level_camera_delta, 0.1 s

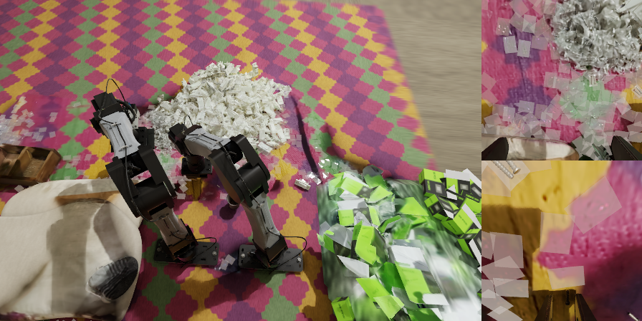R -129 889 449, 0 100 0, 100 0 6, 20. L -325 776 511, -2 95 31, 99 -2 10, 88. Camera 907, 2 86 51, 100 -2 0

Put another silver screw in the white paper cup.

R502506497498499498501 L500500500500500500499
